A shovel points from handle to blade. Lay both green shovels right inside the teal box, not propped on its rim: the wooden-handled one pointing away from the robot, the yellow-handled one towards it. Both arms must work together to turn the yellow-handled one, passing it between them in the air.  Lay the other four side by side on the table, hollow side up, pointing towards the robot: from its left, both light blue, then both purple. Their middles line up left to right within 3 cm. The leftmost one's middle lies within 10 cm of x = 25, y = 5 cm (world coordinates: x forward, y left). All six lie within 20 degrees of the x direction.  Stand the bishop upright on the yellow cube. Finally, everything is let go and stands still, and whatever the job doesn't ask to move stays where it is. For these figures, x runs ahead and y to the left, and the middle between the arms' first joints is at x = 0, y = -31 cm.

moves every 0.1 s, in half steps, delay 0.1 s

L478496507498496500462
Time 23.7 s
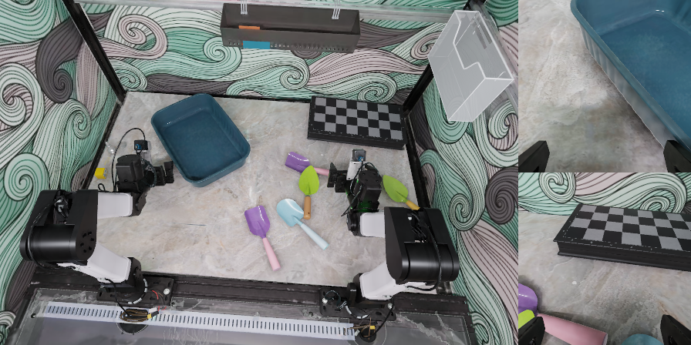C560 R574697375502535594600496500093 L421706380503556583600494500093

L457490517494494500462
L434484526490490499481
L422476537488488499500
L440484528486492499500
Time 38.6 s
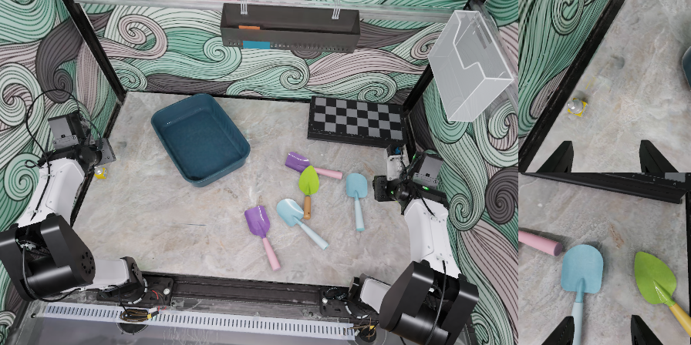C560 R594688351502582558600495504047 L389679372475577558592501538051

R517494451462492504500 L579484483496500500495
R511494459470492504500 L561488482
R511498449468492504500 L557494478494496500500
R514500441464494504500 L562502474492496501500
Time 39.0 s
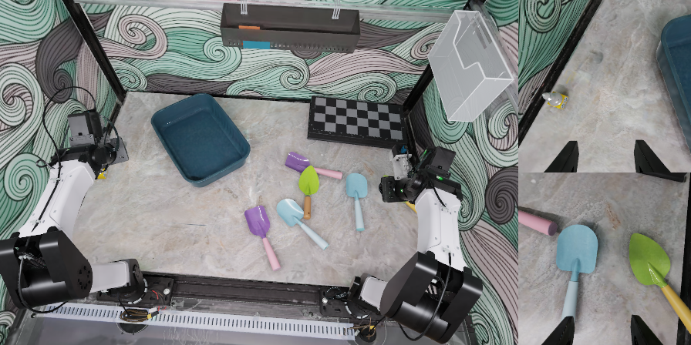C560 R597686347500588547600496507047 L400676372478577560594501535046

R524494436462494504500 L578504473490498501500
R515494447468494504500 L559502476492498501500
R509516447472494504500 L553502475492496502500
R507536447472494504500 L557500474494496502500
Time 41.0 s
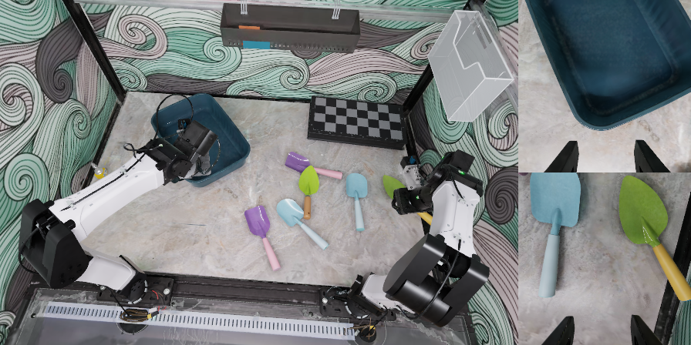C560 R605689337500596528599497510047 L460678363491584554599501514046

R489510483490500507500 L569490488498502506500
R489510483490500507500 L555492489498500506500
R489510483490500507500 L551494489498500506500
R491510485492500504500 L553494487499500508500
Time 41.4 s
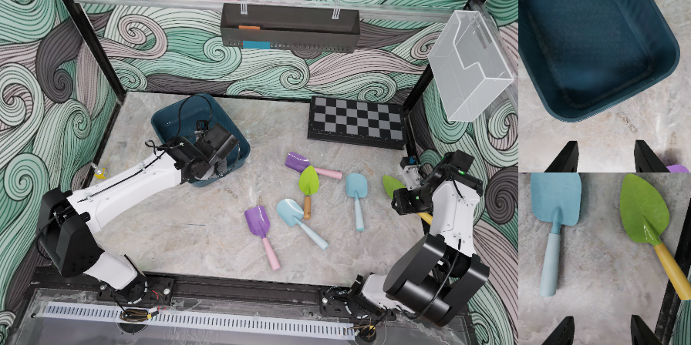C560 R605689336499596526599499510047 L472677361494585553599500510046

R493506488 L571492486499502508500
R498504492 L553496487499502508500
R498504494 L549496489499500508500
R498504494 L551496487499500508500
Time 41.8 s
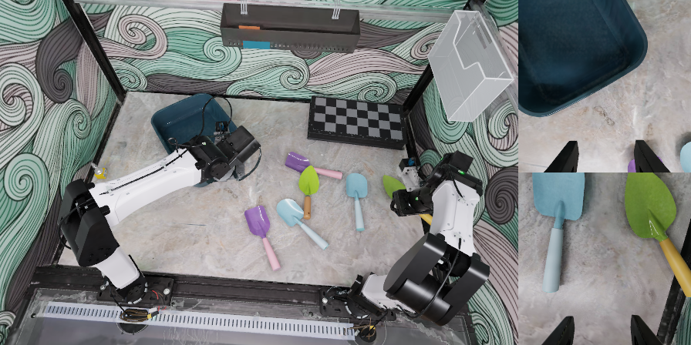C560 R604690335498597525599500510047 L484677359497586552600500506046

R498504496 L569494488501504508500
R498504496 L553498485501504508500
R498504496 L549498485499502510500
R498504496 L553496489499502510500
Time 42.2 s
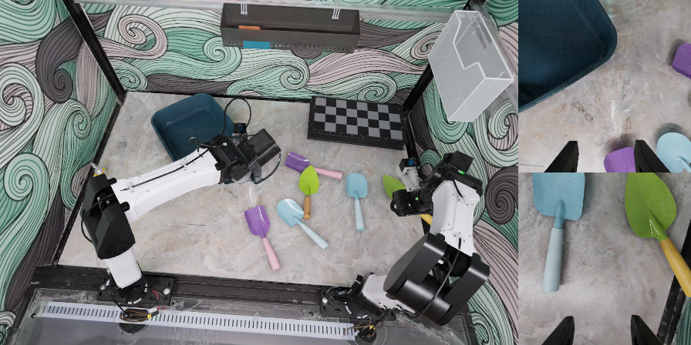C560 R604690335498597525599500510047 L495677358499586551600499502046

R498502496 L571496488501504508500
R498502496 L551502483501504510500
L547504481499502510500
L551500487499502510500
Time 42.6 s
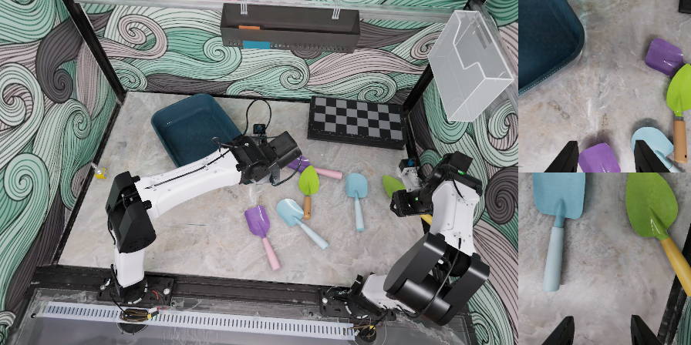C560 R604690335498597524599500510047 L507677356502586550600499498046

L569498488501504508500
L549504483501504510500
L545510479501504510500
L549506481502502508500
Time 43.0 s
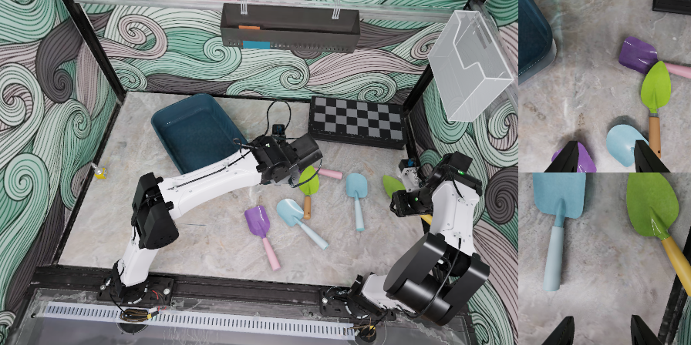C560 R604690334497597524599500510047 L519676355505586550600497494046

L567504484504504504500
L549508483502502506500
L543522483502502508500
L545532485502502508500
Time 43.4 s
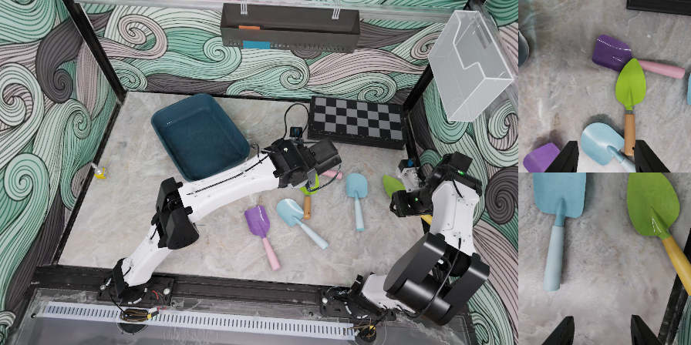C560 R604690334497597524599500510047 L531676354510585551599493491046

L561538484504504504500
L543536483504502506500
L527554482501502510500
L515566489501502512500
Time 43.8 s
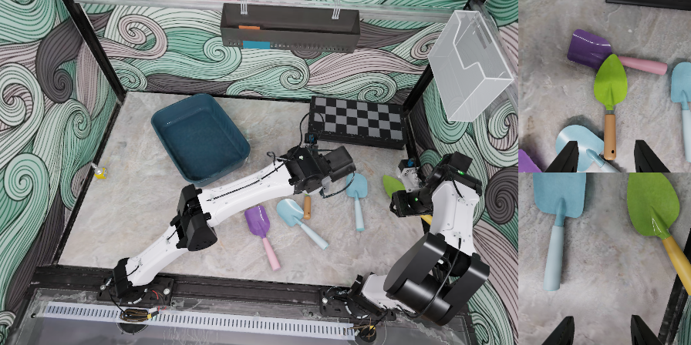C560 R604690334497597524599500510047 L540682352513585551599492488046

L520574493501502512500
L518572493501502512500
L511576489499504514500
L505564490499502512500
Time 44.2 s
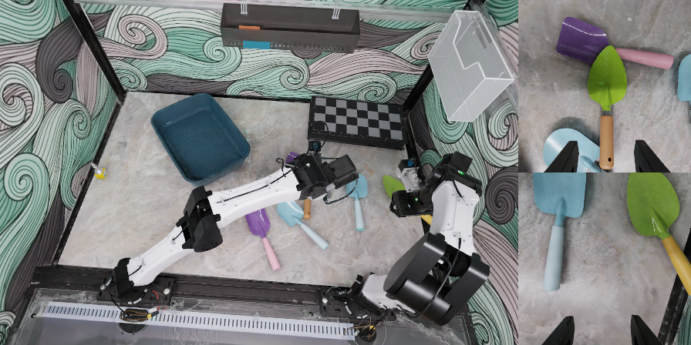C560 R604690334497597524599500510047 L543691352512586550599494487046

L503556490499502512500
L501554490499502512500
L499554488499504514500
L497548488499504512500
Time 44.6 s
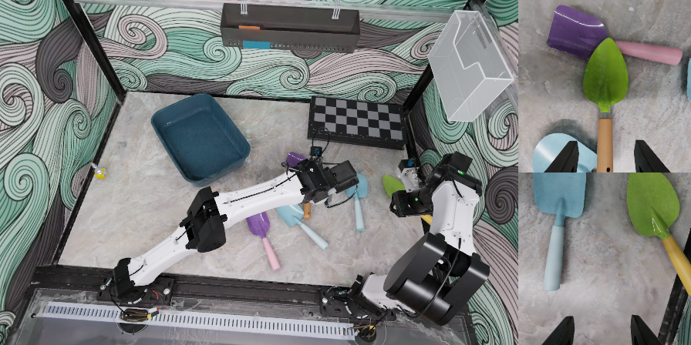C560 R604690334497597524599500510047 L544696353511586550599495487046

L497542488499504512500
L497542486499504512500
L497542486499504512500
L495544486497504514500
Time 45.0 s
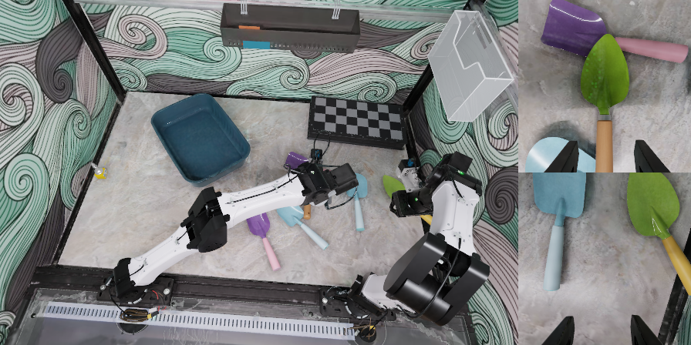C560 R604690334497597524599500510047 L545699353511586550599495487046

L493542484497504514500
L493538484497504514500
L493524486499504512500
L493520486499502510500
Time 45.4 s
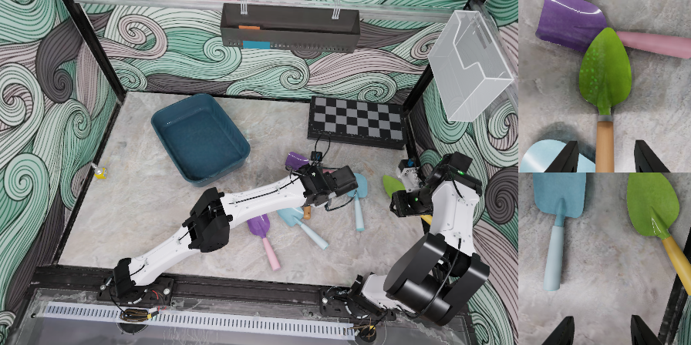C560 R604690334497597524599500510047 L545702353510587549599497486046

L493518486501502510500
L493520486501502510500
L493520486499502510500
L493520486499502512500
L491520487499502512500
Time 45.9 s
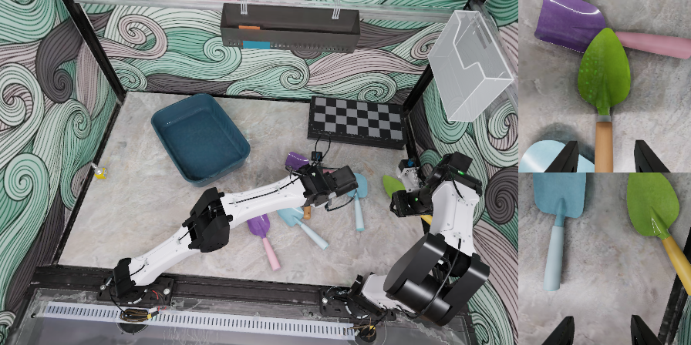C560 R604690334497597524599500510047 L545702353510587549599496486046

L491518487499502512500
L491516487499502510500
L491516487501502510500
L491516487501502510500
L491516487501502510500
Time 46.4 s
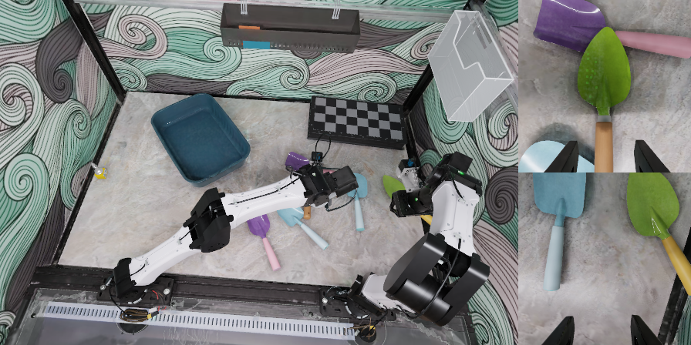C560 R604690334497597524599500510047 L545702353510587549599497486046

L491514487501502510500
L491512487501502510500
L491512489501502510500
L490510493501502510500
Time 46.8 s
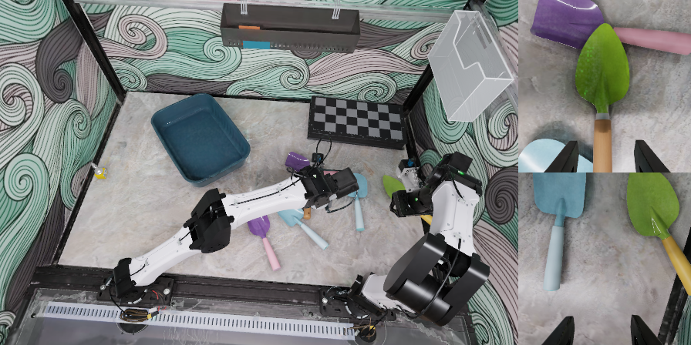C560 R604690334497597524599500510047 L546703351510587549599497485046

L488510499501500508500
L488510501501500508500
L488510501501500508500
L488510501501500508500
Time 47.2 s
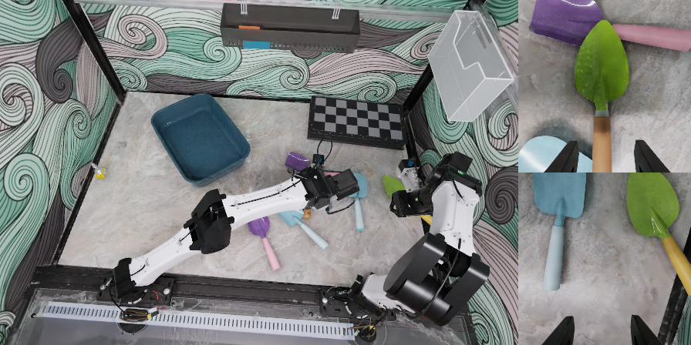C560 R604690334497597524599500510047 L546703351510587549599497485046

L488510501501500508500
L488510501501500508500
L488510501501500508500
L488510501501500508500
L492532501501500508500
L496554502500500506500
L498572502
L504578504
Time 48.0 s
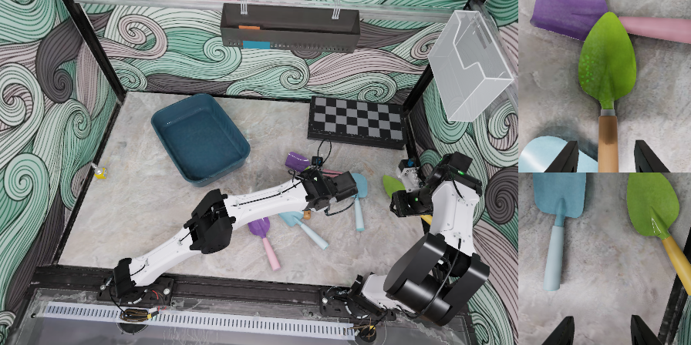C560 R604690334497597524599500510047 L544709350505588547599502485046

L510562505
L514544507504500494500
L514526507506500494500
L512518507504500494500
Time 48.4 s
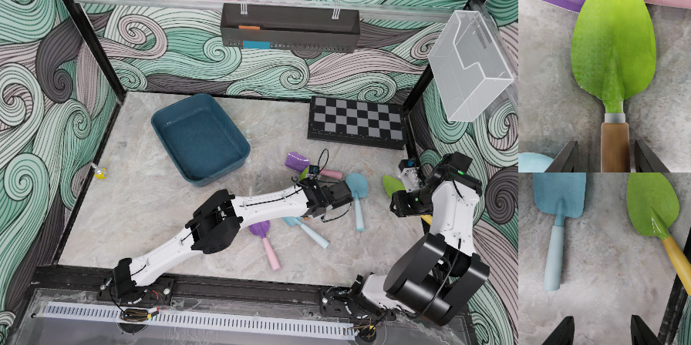C560 R604690334497597524599500510047 L544718350505588547599503485046

L510516505
L508514503
L504512504502500498460
L502510504502500500460
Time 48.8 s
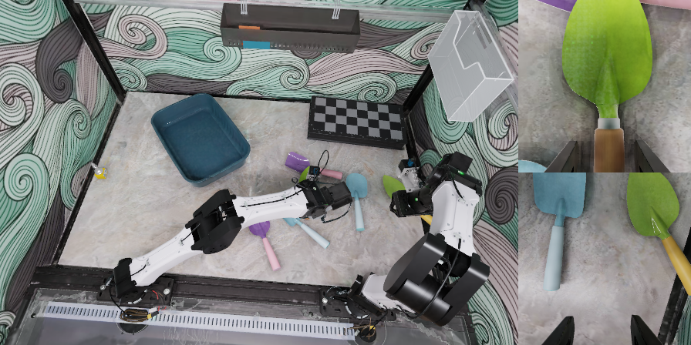C560 R604690334497597524599500510047 L545719351507588548599501485025

L502510502502500500475
L502508502502500500479
L500508502502500500479
L500508502502500500479
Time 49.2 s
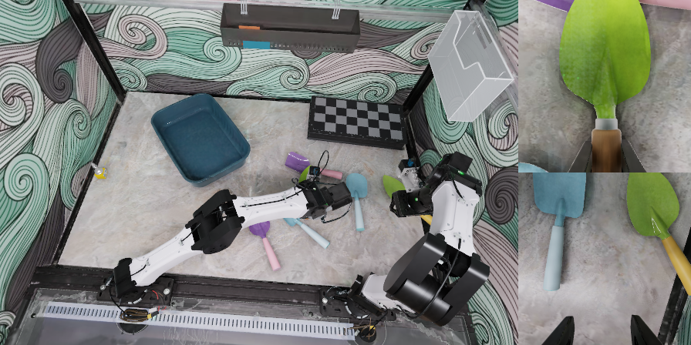C560 R604690334497597524599500510047 L545719351507587548599501485022

L500480502
L500454500
L502426500
L506402502
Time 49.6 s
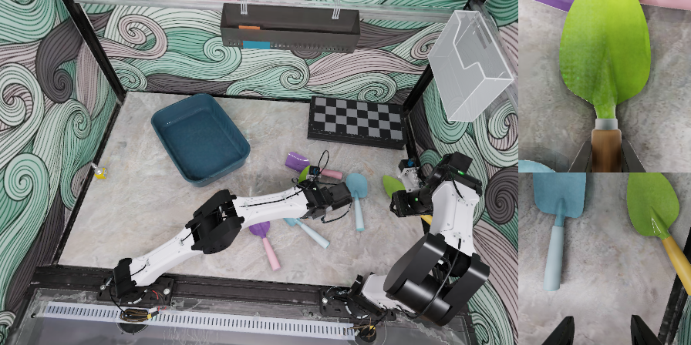C560 R604690334497597524599500510047 L544716351505587548599503485022

L506424502
L498456498
L494486496
L496490498
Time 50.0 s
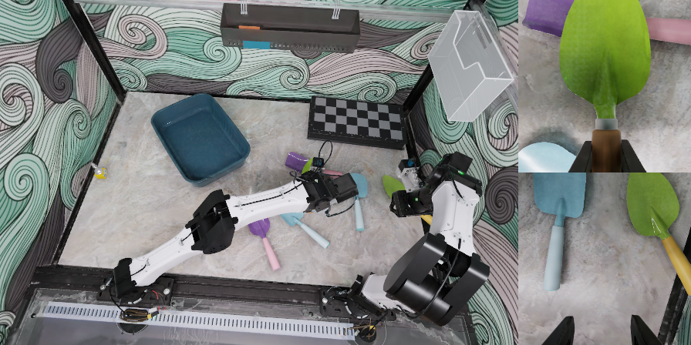C560 R604690334497597524599500510047 L545708351506587549599502485022

L502488500
L506488502
L506488502
L508486501
L508488501
L508488501
L508486501
L508486501
L508486501
L508486501
L508486501
L508486501
L508488501
L508488501
L508488501
L508488501
L508488501
L508488501
L508488501
L508488501
L508486501
L495468510
L481448519500498496490
L460418531500496496490
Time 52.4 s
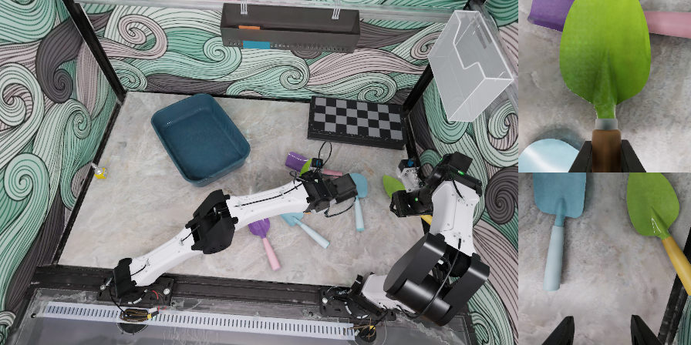C560 R604690334497597524599500510047 L544708351505587548599504484022

L444384540502494494490
L421362555503492490490
L441380544503494488490
L433390544501496490490
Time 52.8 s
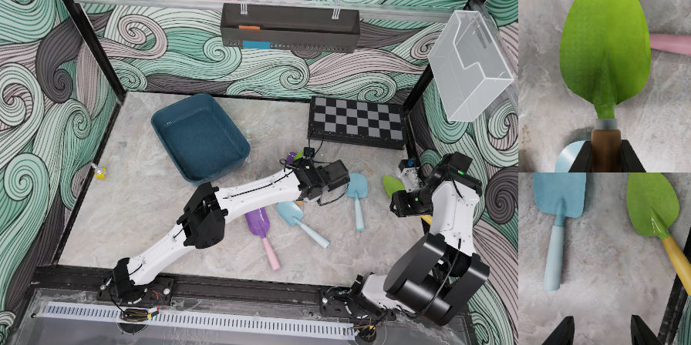C560 R604690334497597524599500510047 L533696358502587548599505488022

L437424542501498492490
L424448541
L423450547501498492490
L454446539503498488490
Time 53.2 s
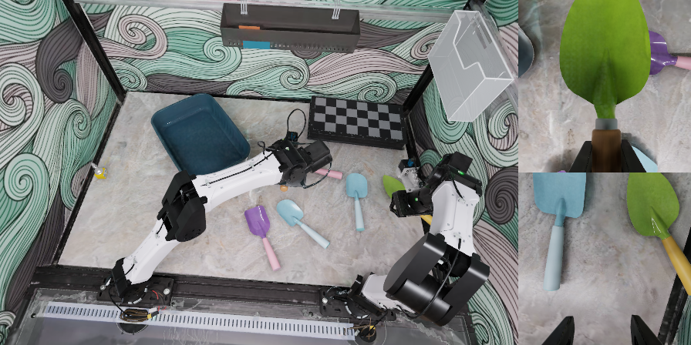C560 R604690334497597524599500510047 L520691364498588547599508490022

L460446541507498484490
L456454541507500486490
L441462544505498488490
L456456541505498486490
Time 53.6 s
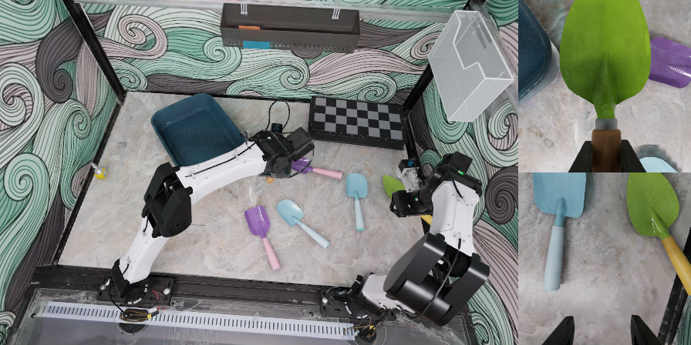C560 R604690334497597524599500510047 L511690369497589546599508492022

L455454547507498484490
L453458545507500486490
L441460546507498486490
L456458541507498486490
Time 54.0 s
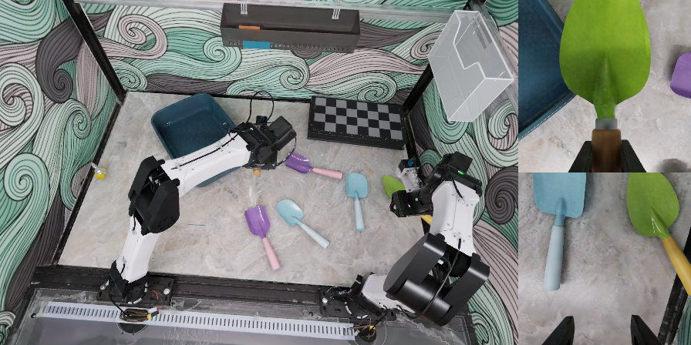C560 R604690334497597524599500510047 L501690376496589546600507495022

L457456543509498485490
L455458545509500485490
L441462548509500487490
L454460541509500487490
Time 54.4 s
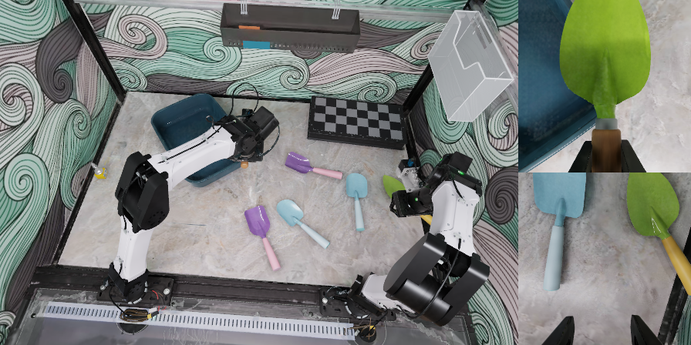C560 R604690334497597524599500510047 L491690382496589545600506497022

L455458543509498487490
L455458543509500487490
L443460548509500487490
L454460539509500487490
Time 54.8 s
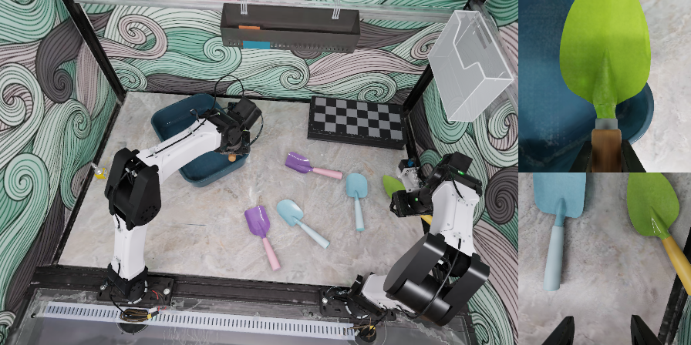C560 R604690334497597524599500510047 L482690388495589545600506499022

L451460543511500487490
L451460543511500487490
L443462550511500489490
L456460541511500489490
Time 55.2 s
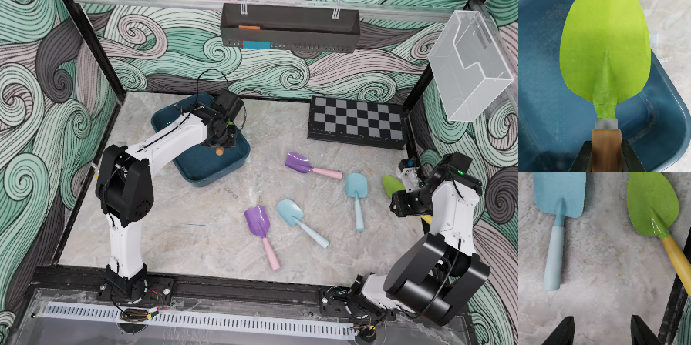C560 R604690334497597524599500510047 L472690394494589545600505502022

L453466543511500489490
L453472545511502489490
L443478552511502489490
L457478543511500489490
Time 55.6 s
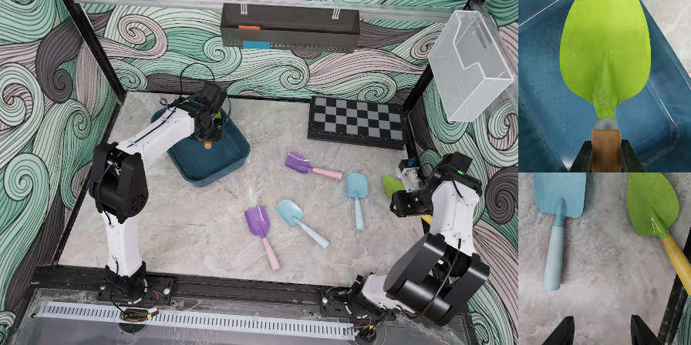C560 R604690334497597524599500510047 L462690400494589545600504504022

L459496543511500491490
L462514540509502491490
L457528545509502491490
L466520540509502491490
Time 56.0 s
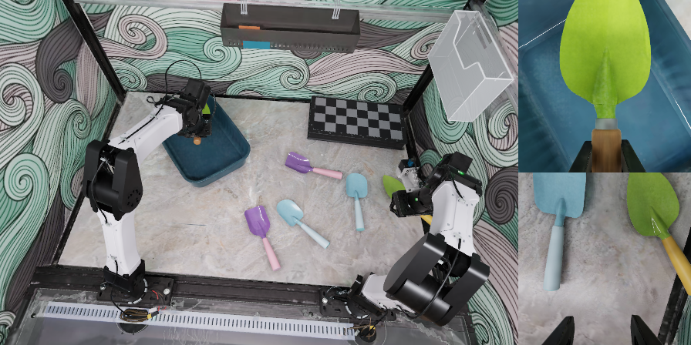C560 R604690334497597524599500510047 L453693404494588546600503506022

L476538538510502493490
L492554531510504493490
L496566528508502494490
L500552526507502492490
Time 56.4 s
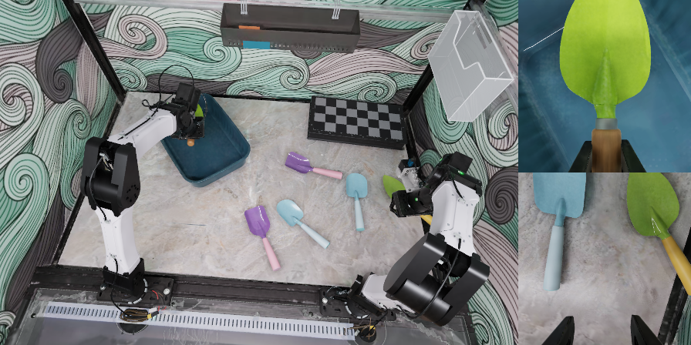C560 R604690334497597524599500510047 L449702406494589546600504506022

L502538528511502491490
L504524528513500491490
L506522528513500491490
L507522524511500491490
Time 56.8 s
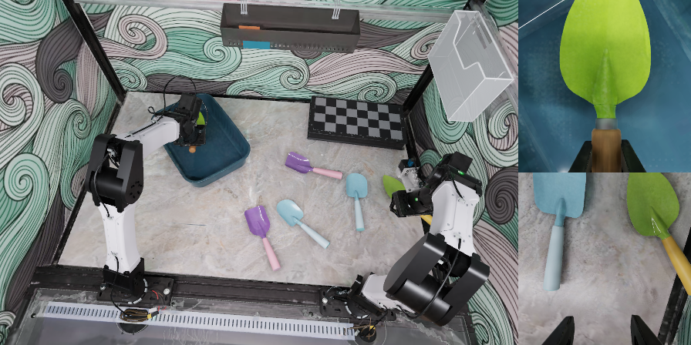C560 R604690334497597524599500510047 L448710407494588546600503506022

L505520520510500493490
L505514518508500494490
L505510520510500493490
L505506518508500494490
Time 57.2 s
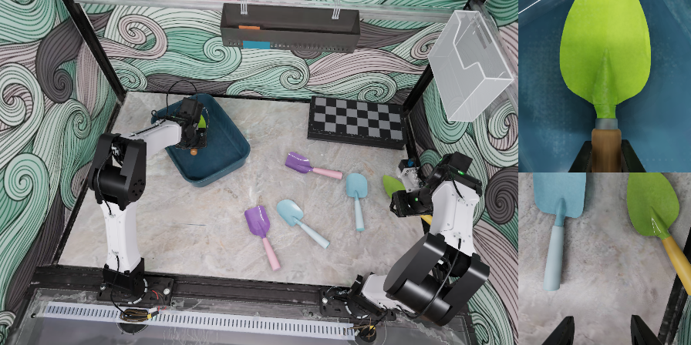C560 R604690334497597524599500510047 L448714408494588547600503506022

L505506516508500494490
L505506514508500494490
L503504514508500494490
L503504514506500494490
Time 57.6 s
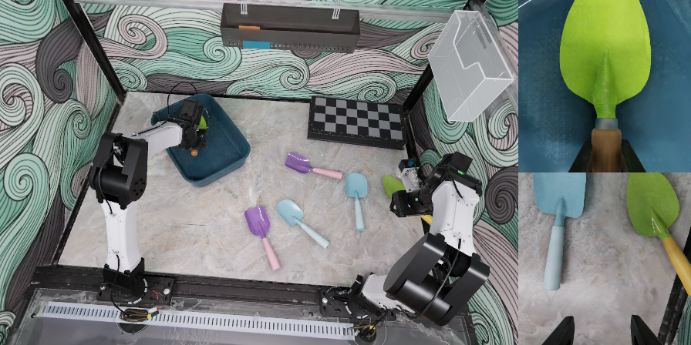C560 R604690334497597524599500510047 L448715408495588547600503506022

L505502514506500494490
L505500514506500494490
L503498514508500494490
L505496514508500494490
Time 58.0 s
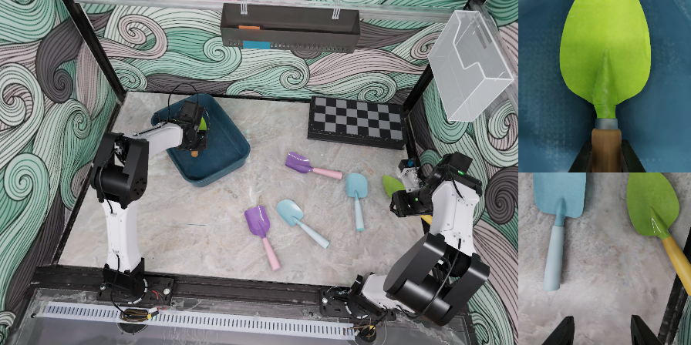C560 R604690334497597524599500510047 L448716408494588547600503506022

L503496514508500494490
L503494514506500494490
L503494514506500494490
L503494514506500494490
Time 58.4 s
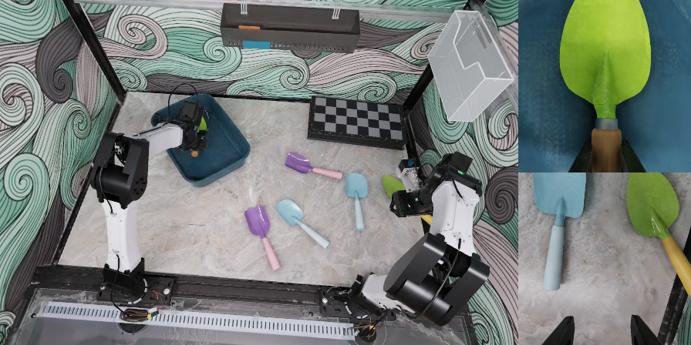C560 R604690334497597524599500510047 L448716408495588548600503506022

L503494512506500494490
L503494514506500494490
L503494512506500494490
L503494514506500494490
L503494512506500494490
L503494512506500494490
L503494514506500494490
L503494514506500494490
L503494512506500494490
L503494512506500494490
L503494514506500494490
L503494514506500494490
L503494514506500494490
L503494514506500494490
L503494514506500494490
L503494512506500494490
L503496510504500496490
L502498506
L502498502
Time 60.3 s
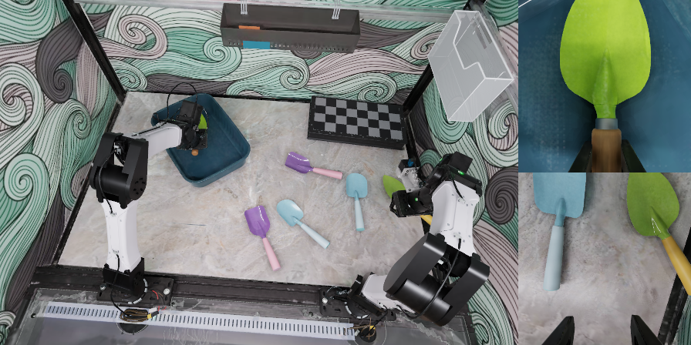C560 R604690334497597524599500510047 L449716409497587549600501506022

L502498502
R522504499505490492500 L502498502502500498519
R546506495509480483500 L502498502502500500519
R558510494512470475500 L502476500502500500516
R560508500516464467500 L500454496
